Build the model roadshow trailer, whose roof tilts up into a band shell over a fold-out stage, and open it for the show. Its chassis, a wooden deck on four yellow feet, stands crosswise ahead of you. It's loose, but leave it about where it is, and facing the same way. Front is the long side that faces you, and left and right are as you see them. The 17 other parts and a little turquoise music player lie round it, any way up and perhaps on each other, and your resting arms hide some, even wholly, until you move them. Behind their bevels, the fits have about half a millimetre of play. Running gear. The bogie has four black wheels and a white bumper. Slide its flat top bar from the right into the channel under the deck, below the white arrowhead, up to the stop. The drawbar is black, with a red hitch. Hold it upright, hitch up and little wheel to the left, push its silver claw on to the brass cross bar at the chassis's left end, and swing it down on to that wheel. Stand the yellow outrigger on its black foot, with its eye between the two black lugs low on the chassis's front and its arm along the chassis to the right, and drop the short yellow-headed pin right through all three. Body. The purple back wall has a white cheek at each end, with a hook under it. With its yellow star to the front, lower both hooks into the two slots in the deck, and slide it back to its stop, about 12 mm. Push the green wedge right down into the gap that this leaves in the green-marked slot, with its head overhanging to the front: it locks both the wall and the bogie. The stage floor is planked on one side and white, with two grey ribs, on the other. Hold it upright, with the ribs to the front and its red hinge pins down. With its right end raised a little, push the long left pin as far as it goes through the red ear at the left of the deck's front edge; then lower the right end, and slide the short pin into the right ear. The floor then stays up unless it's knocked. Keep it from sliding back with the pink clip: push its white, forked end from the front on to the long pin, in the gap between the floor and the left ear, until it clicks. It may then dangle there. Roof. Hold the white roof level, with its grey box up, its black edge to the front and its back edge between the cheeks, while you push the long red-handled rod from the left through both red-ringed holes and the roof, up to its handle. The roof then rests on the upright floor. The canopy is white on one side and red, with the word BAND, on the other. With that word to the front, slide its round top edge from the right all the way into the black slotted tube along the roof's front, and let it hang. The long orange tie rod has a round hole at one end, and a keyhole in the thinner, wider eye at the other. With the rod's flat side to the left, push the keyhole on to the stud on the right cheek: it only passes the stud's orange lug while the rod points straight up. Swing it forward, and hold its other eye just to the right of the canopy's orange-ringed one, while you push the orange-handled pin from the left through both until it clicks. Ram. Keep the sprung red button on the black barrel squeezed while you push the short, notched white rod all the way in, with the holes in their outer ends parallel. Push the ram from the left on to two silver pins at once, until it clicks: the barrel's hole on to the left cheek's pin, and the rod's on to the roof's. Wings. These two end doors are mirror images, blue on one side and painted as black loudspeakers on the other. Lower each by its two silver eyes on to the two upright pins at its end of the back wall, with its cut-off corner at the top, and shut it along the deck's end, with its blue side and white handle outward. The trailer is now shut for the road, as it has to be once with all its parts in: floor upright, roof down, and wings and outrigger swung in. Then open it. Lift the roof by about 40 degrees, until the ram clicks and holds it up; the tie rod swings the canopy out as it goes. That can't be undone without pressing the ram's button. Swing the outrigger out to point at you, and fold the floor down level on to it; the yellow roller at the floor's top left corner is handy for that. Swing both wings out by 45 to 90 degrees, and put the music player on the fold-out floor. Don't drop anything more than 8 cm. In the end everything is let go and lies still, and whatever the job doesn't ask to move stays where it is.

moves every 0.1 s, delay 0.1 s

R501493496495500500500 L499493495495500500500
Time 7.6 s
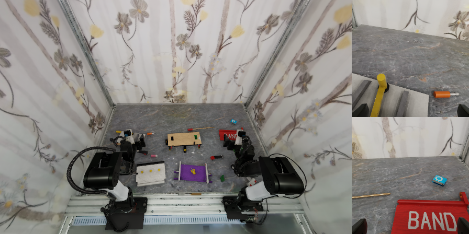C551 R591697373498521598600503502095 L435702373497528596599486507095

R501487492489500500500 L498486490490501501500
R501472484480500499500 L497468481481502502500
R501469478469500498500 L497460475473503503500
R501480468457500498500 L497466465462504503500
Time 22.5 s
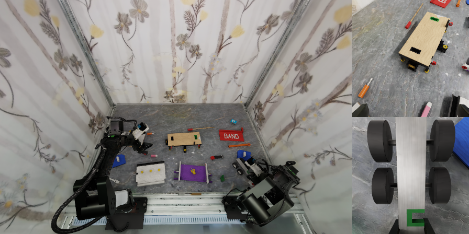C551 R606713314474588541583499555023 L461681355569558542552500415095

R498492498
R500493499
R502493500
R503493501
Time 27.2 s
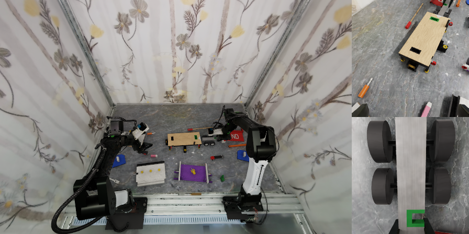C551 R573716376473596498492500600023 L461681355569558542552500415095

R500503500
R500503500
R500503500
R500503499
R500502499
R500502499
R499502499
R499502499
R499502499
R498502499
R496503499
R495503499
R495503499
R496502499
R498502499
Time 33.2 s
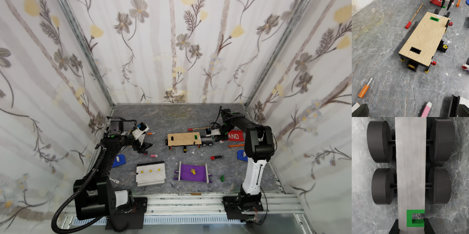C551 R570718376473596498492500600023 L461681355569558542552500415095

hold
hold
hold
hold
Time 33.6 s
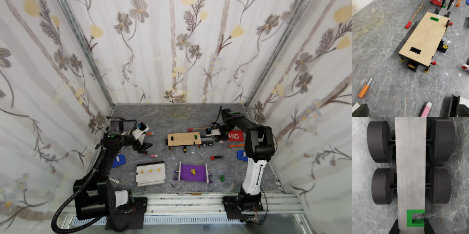C551 R570717376473596498492500600023 L461681355569558542552500415095

hold
R499500500
hold
R497500500
R496500500
R495500500
R495500500
R495500500
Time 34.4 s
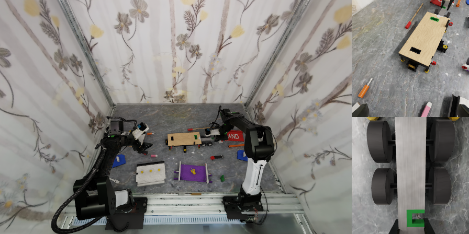C551 R568717375473596498492500600023 L461681355569558542552500415095

R495500500
R493500499
R492500499
R493500499
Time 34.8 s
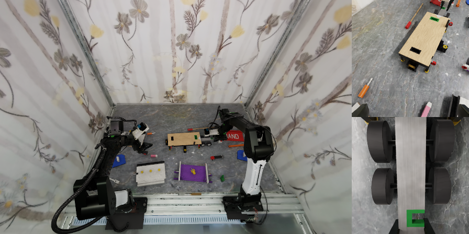C551 R567717376473596498492500600023 L461681355569558542552500415095

R493500499
R493500499
R492500499
R491500499
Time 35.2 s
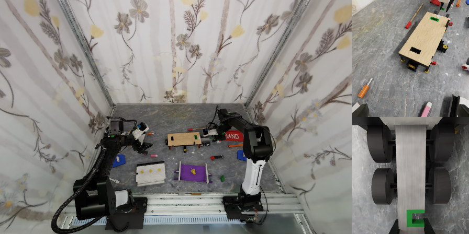C551 R564717375473596498492500600023 L461681355569558542552500415095

R491500499
R492500499
R491500499
R491500499
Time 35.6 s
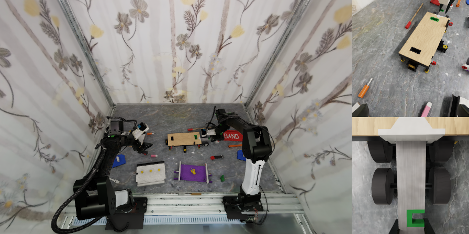C551 R562717375473596498492500600023 L461681355569558542552500415095

R491500499
R491500499
R491500499
R491500499
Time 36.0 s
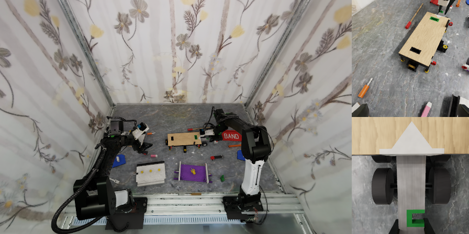C551 R559717375473596498492499600023 L461681355569558542552500415095

R491500499
R490500499
R491500499
R490500500
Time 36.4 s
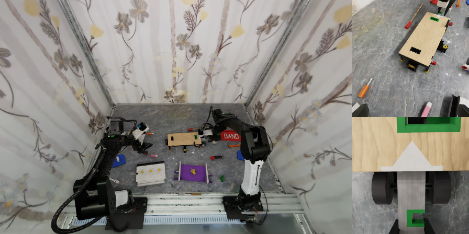C551 R557717375474596499492499600023 L461681355569558542552500415095

R490500499
R490500499
R489500500
R489500499
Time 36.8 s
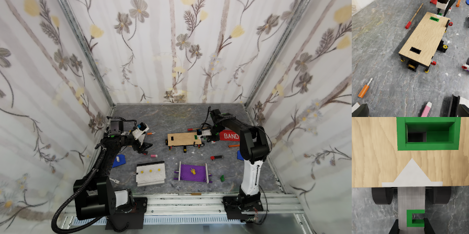C551 R555717374474596499493499600023 L461681355569558542552500415095

R488500500
R485500499
R500500500500500500490
hold
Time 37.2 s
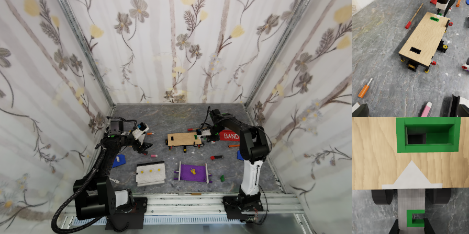C551 R555717374475597499493499600023 L461681355569558542552500415095

hold
hold
R499500500500500500523
R499500500500500500523
R499500500500500500517
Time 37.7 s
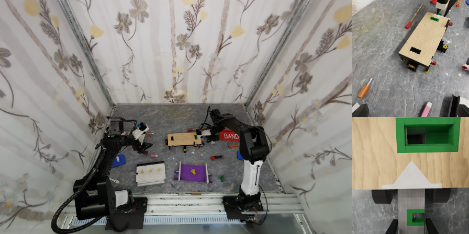C551 R555717374475597499493499600037 L461681355569558542552500415095

hold
R500503499
R500503499
R501500500
R503498500
R505490500
R507482501
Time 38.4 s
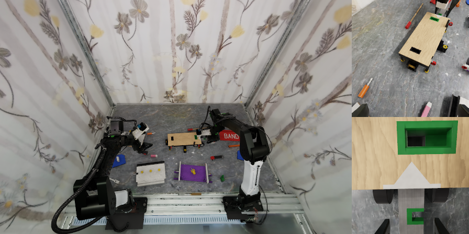C551 R555716374475597499493499600046 L461681355569558542552500415095

R507476502
R508473503
R507481501
R506490499
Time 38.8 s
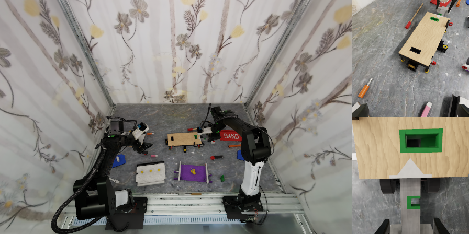C551 R555710375474597500493498600046 L461681355569558542552500415095

R504497499
R503499501
R503499502
R503499503
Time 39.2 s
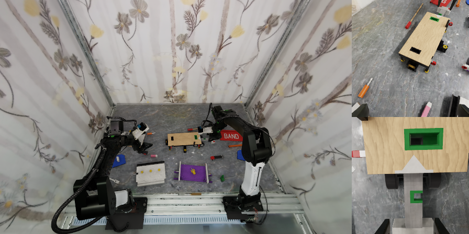C551 R556709374475597499493499600046 L461681355569558542552500415095

R503499503
R503499503
R503499503
R503499503
R502499503
R501500502
hold
R500503500
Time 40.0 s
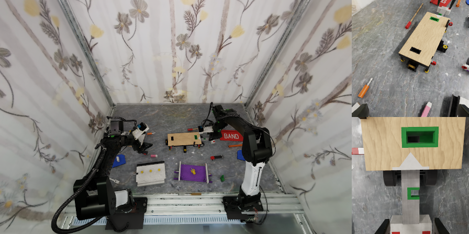C551 R557708375474597500493498600046 L461681355569558542552500415095

R500503500
R500503500
R500503500
R500503500
R500503500
R500503500
R500503500
R500503500
R500503500
R500502500
R500502500
R509499502496510506489
R517495504492520513489
R525495506488529519488
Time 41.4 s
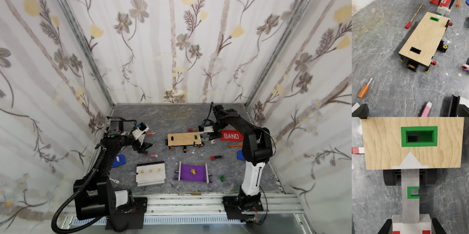C551 R559707375470595500499500600035 L461681355569558542552500415095

R525495506486535522494
R520497504484536524491
R515499502484536525494
R513504500483537527492
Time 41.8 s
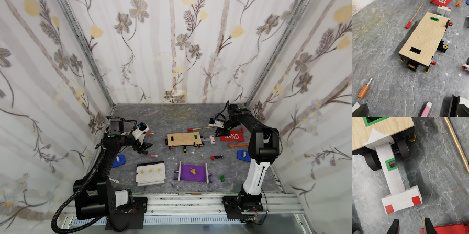C551 R569705378454589503529512595025 L461681355569558542552500415095

R512507500483538527495
R510508502484538527491
R509507504485538527493
R502511503487536526491
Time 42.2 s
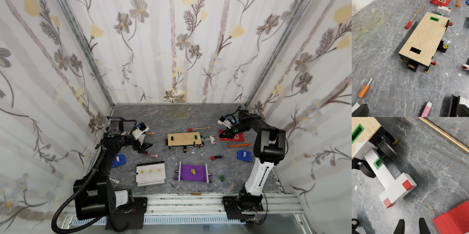C551 R576708377436577510556538574014 L461681355569558542552500415095

R497513502489535525495
R485512501494527519492
R478507504499519513495
R479497511504511508500
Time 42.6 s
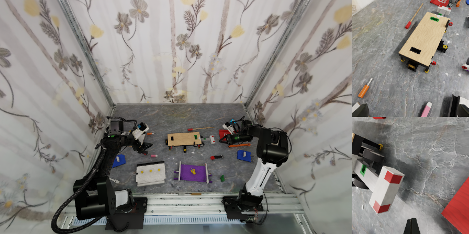C551 R575718372427565521567562541000 L461681355569558542552500415095

R480490513506506505500
R487488512506504503500
R493488508505503502500
R496490505504502501500
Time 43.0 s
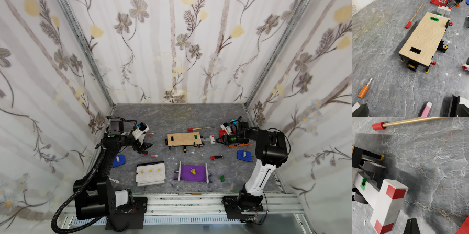C551 R571718375426562525567563540000 L461681355569558542552500415095

R496492502504501501500
R496492501503500501500
R496492501503500501500
R496492501503500501500
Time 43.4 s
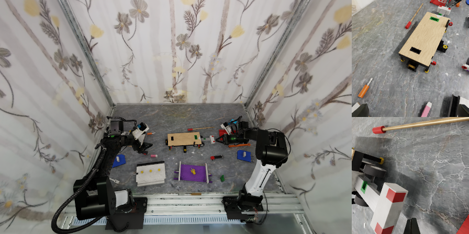C551 R571718375426562527567563539000 L461681355569558542552500415095

R496492501503500501500
R496492501503500501500
R496492501503500501500
R496492501503500501500
R496493501503500501500
R497495500
R498498500
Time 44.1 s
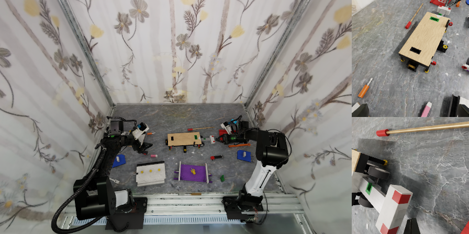C551 R570716376426561528567562541000 L461681355569558542552500415095

hold
hold
hold
R500500499
R501500499
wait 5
R499500499
R496500499
R494500499
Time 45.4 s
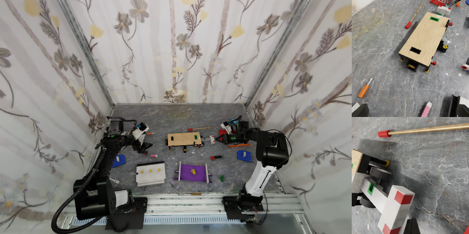C551 R570716375426560528566563541000 L461681355569558542552500415095

R492500500
R493500501
R494500502
R494500502
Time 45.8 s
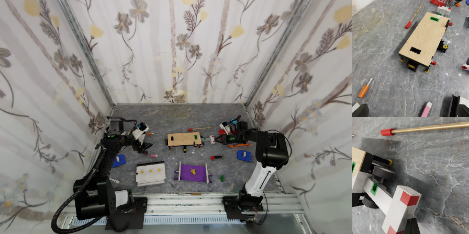C551 R568716375425560528566563542000 L461681355569558542552500415095

R494500502
R493501501
R493501502
R492502501
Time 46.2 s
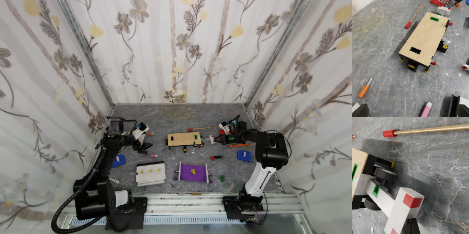C551 R566716375425560528566563542000 L461681355569558542552500415095

R492501501
R493502501
R494502502
R494502502
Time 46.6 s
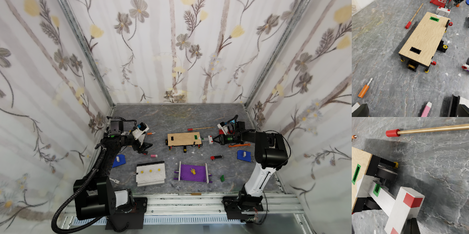C551 R563715374424559528565563542000 L461681355569558542552500415095

R494502502
R494502502
R494503502
R495503502500502498500
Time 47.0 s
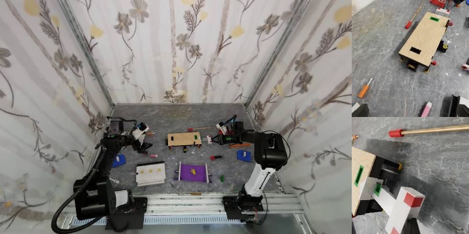C551 R561715374424559528565564542000 L461681355569558542552500415095

R495503502500502497500
R495503503500502497500
R494503503501502497500
R494504503
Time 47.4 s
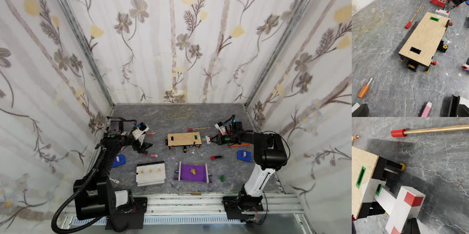C551 R559715374424559528565564542000 L461681355569558542552500415095

R495503503
R495503504
R495502504
R495503504
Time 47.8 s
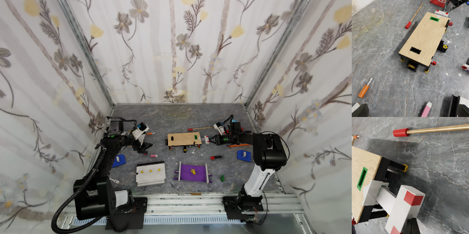C551 R557715373424559528565563542000 L461681355569558542552500415095

R495503504
R495503504
R495503504
R495503504
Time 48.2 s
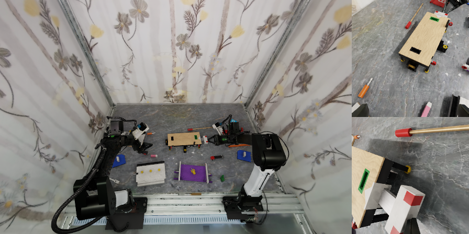C551 R555715373424559528565563542000 L461681355569558542552500415095

R495503503
R495502503
R495502504
R495502504
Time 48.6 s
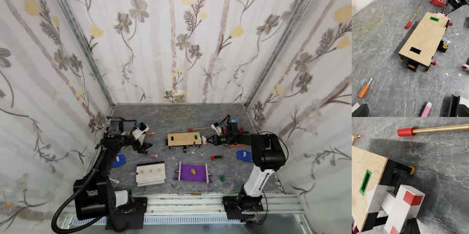C551 R553716373424559528565563542000 L461681355569558542552500415095

R496502504
R497503504
R498502504
R498502504
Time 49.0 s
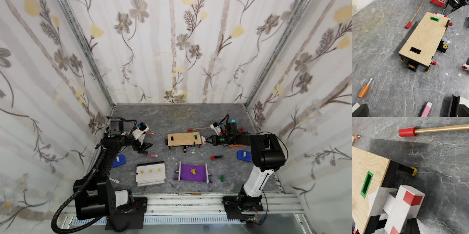C551 R552716373425560528566563541000 L461681355569558542552500415095

R498502504
R498502504
R498502504
R498502504
R498501504
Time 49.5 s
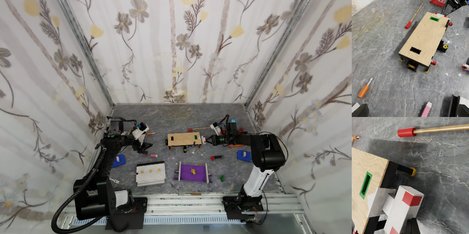C551 R552716373425560529566563541000 L461681355569558542552500415095

R498501503
R498501502
R498501502
R498500501
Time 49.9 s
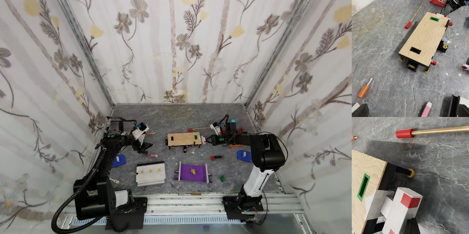C551 R552716374426561530567562541000 L461681355569558542552500415095

hold
hold
hold
R498500501
hold
R500500500
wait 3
R504500501
R511500501500500500500
R514500502
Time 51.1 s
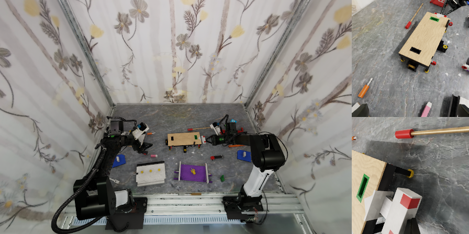C551 R552716374426561530567561541000 L461681355569558542552500415095

R512500501
R510500501
R506500501
R505499501
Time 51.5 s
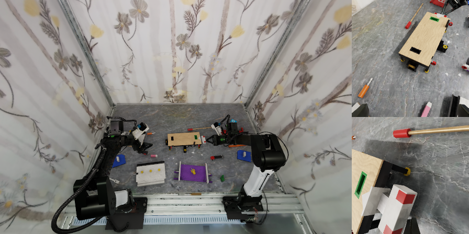C551 R553716374426561530567561541000 L461681355569558542552500415095

R505499502
R505499502
R505499502
R505499502
R505499502
R504499502
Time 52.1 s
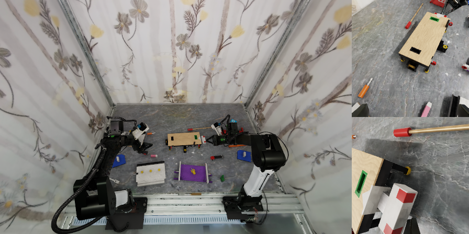C551 R554716373426561529567561541000 L461681355569558542552500415095

R503500502
hold
hold
hold
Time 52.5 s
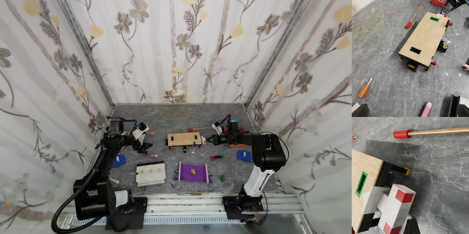C551 R554716374426561530567561542000 L461681355569558542552500415095

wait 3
R500502500
R500502499
R500502499
R500503499
R500502499
R500502499
R500503499
R500502499
R500502499
R508496493492510498514
R517489486485520495508
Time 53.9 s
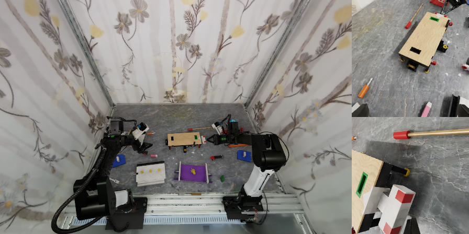C551 R555715374426561530567562541002 L461681355569558542552500415095

R520484479478530493507
R520482474474535491500
R519488471470539490500
R518496468466541489500
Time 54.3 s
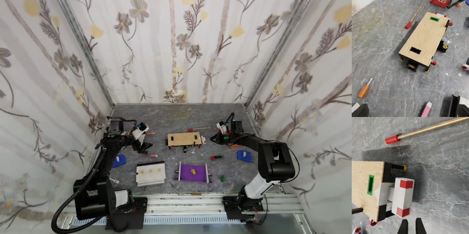C551 R559706370439570537578562510010 L461681355569558542552500415095

R518501465465542489505
R520499465465543488505
R521495468467544488506
R521492469469544487500
